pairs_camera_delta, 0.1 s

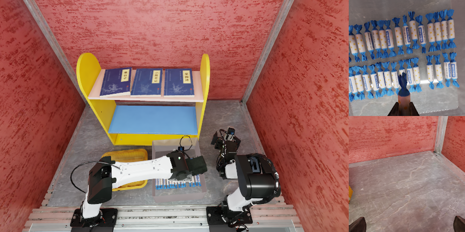R 281 106 908, 20 -59 78, 98 19 -11, 93. L 27 274 775, 3 36 93, 100 3 -5, 11. Camera 887, -1 -63 -77

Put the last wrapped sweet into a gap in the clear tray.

R: position x=+0 y=+0 z=+0 rotation rx=+0.0 ry=+0.0 rz=+0.1 | L: position x=+21 y=+16 z=+24 rotation rx=+0.8 ry=-3.3 rz=-3.7 grip=-4
